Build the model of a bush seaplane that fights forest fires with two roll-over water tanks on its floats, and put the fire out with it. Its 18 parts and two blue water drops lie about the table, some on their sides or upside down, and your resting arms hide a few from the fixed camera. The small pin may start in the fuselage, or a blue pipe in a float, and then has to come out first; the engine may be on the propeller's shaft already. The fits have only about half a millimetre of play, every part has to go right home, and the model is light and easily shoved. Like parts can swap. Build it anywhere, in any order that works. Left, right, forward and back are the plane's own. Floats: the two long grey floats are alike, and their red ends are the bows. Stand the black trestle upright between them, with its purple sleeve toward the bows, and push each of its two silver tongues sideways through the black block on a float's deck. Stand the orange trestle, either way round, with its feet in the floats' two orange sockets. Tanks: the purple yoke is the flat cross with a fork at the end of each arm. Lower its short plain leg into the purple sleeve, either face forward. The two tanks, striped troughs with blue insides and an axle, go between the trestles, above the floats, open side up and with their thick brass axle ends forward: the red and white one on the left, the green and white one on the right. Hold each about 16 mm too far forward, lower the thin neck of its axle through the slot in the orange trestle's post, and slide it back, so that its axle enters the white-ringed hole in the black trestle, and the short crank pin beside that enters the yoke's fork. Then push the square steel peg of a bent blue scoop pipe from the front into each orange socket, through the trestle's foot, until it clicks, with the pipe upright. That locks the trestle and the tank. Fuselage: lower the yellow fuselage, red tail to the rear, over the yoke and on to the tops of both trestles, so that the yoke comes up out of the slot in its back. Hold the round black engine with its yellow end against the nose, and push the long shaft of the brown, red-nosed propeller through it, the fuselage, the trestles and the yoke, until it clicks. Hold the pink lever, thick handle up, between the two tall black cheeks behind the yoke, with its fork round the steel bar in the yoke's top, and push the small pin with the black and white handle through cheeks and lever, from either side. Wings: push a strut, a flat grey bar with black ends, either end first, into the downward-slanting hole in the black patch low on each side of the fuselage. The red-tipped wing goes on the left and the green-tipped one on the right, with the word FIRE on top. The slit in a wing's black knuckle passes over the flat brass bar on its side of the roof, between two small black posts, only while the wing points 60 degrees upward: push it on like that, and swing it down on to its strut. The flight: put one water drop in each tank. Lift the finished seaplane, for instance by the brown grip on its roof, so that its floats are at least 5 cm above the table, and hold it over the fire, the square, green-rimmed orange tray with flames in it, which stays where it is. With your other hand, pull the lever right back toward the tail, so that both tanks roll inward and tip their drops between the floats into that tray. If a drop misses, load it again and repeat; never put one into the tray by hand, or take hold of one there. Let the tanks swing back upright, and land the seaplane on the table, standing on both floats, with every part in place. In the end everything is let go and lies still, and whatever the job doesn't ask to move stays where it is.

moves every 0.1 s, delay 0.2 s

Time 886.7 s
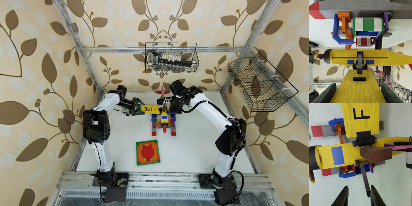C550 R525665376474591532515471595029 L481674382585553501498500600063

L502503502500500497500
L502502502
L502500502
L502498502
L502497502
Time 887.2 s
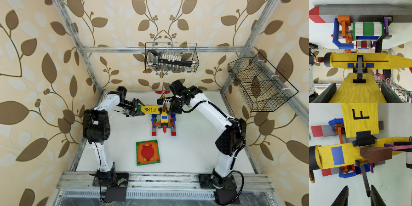C550 R525665376474591532515471595029 L481675382584554501498500600063

L502497502
L502497502
L502497502
L502497502
L502496502
L502496501
L501495501
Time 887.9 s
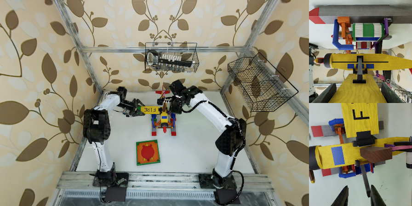C550 R525665376474591532515471595029 L481676382584554501499500600063

L501495501
L501495501
L501495501
L501495500500500498521
L501495500500500498521
L498495497499501499513
L494495495
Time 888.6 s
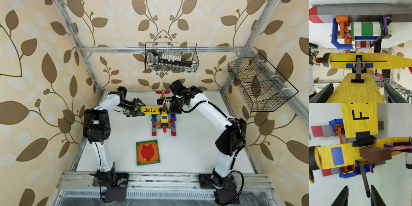C550 R525665376474591532515471595029 L482676383585552502499499600077

L486490493496501500500
L478486491496501500500
L470481490497501501500
L465479487498502502500
L464481486503504504500
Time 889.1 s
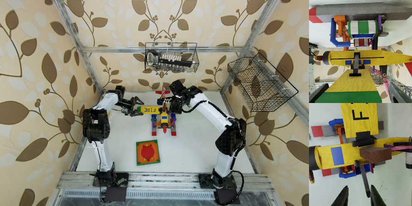C550 R525665376474591532515471595029 L477673384586552503499497600083

L465485484507506506500
L468493480511508510500
L470497478514510514500
L471496477517511516500
L471493475519512517500
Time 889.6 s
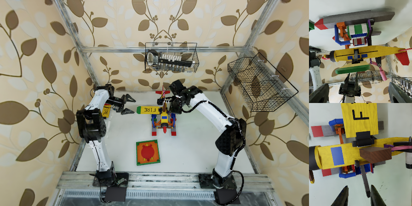C550 R525665376474591532515471595029 L464668384584554506502485599083

L471495477520512518500
L471500482519512519500
L471507489518513519500
L471511496518513520500
L471513499518514521500
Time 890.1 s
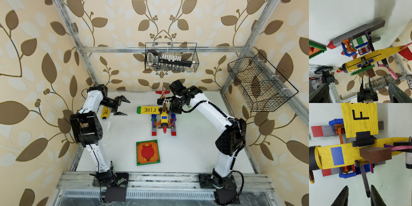C550 R525665376474591532515471595029 L452669381574566512520461590083

L470514500518514521500
L469514501518514521500
L467514502517514522500
L467513503517515523500
L466512503516515523500
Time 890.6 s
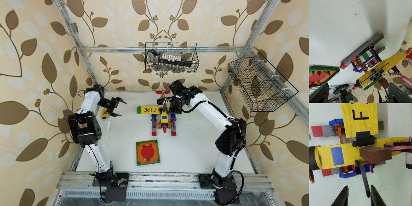C550 R525665376474591532515471595029 L443675384562576518541449575083

L465512503515515523500
L464512503514515524500
L463512503513516524500
L463512502512516525500
L461512502511516525500
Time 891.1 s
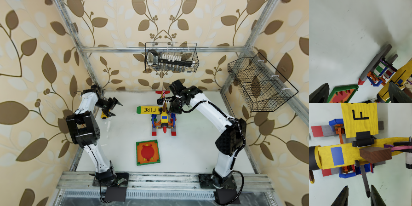C550 R525665376474591532515471595029 L433679387549584524562447558083

L461513502510516526500
L459512503509517526500
L459512504508517526500
L456515508507517527500
L454519512506516527500
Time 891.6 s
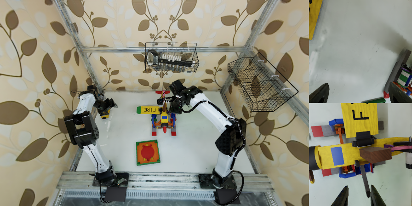C550 R525665376474591532515471595029 L419683391531590531585459534083

L465516509503512521500
L465515512502511520505
L463514516502511520505
L463512518503510519500
L461513519503510519500
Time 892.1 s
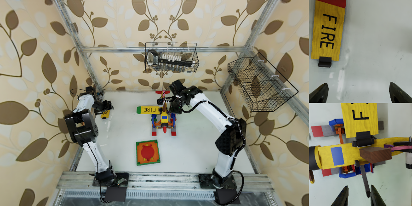C550 R525665376474591532515471595029 L409690395518593532595475519087

L463512518503509519500
L465511518503508518500
L473505512502506514500
L479505509501504511500
L482505508501502509500
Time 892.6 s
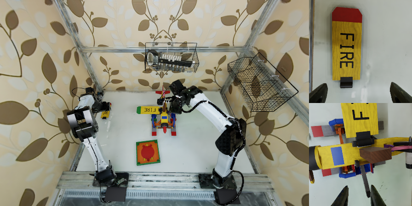C550 R525665376474591532515471595029 L399699401507594534599490508088

L484507507501501508500
L485508506501501507500
L485506504500500507500
L487503502500500506500
L490504500499500505500
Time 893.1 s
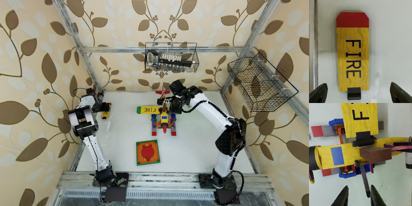C550 R525665376474591532515471595029 L396703404503594535600495504088

L492504499499500505500
L493506498498499504500
L494508497498499504500
L495508496497499503500
L495506495497499503500
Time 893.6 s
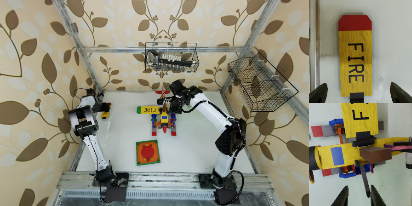C550 R525665376474591532515471595029 L395704406502593536600497503088

L495504495497499503500
L495502495497499504500
L495502496498499504500
L495502495498499504500
L496502495498499503500
L496502495497499503500
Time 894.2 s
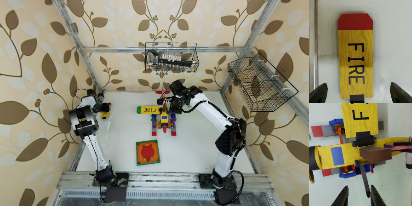C550 R525665376474591532515471595029 L395705406502593536600497503088

L496501495497499503500
L496501495497499503500
L496501495497499503500
L496501495497499503500
L496501496498499503500
L497501497
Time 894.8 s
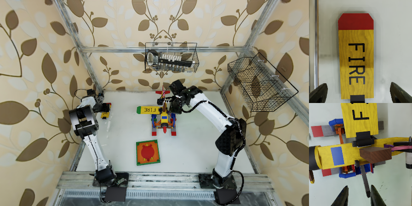C550 R525665376474591532515471595029 L395706406501594535600497503088

L499500498
hold
hold
hold
hold
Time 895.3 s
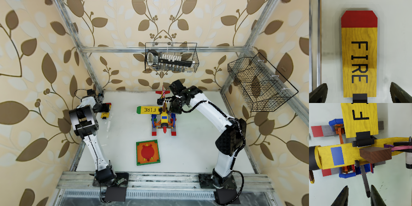C550 R525665376474591532515471595029 L394706405499594534600500504088

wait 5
L500498501
L500500502
L500503502
L500509503
L500514503
L499514503
L499516504
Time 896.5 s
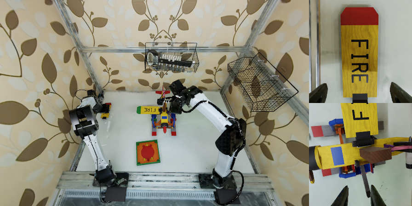C550 R525665376474591532515471595029 L394707404499594534600500504088

L499516504
L499517503499500500500
L499514503
L499513503
L500512503
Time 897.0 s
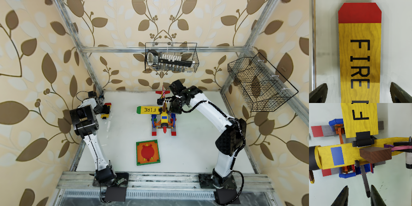C550 R525665376474591532515471595029 L394712405499594533600500504088

L500511504
L500511503
L501512502
L501511502
L501509502
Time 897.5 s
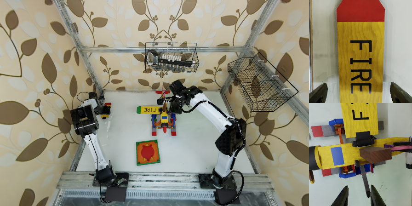C550 R525665376474591532515471595029 L393713405498594534600500505088

L501508502
L501507502
L501507502
L501507501
L501507501
L501507501
L501507501
L501507501
L501507501
L501507501
L501505501
L501502501
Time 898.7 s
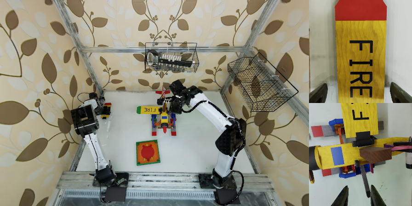C550 R525665376474591532515471595029 L393715405498594533600500504088

hold
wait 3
L501501500499500500460
L501501500499500500460
L502501499499500499460
L502501499499500499460
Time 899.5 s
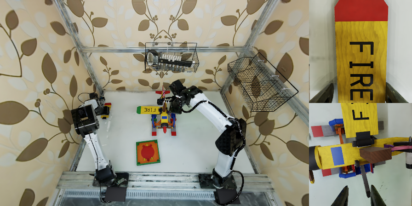C550 R525665376474591532515471595029 L393715406497594534600501504066

L502502499499500499460
L502502499499500499460
L502502499
L502502499
L502502499
L502501499
L502501499
L502501499
L502501499
L502501499
L502501499
L502501499
L502501499
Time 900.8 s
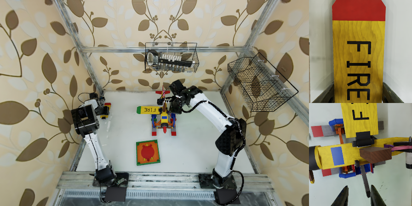C550 R525665376474591532515471595029 L393715406497594533600501505062

L502501499
L502501499
R506498499497498502512 L502498498
R512497499494495504512 L502495498499501499490
R523491501491493509519 L505485499500501498490
R533484505489492513513 L508475500501502498490
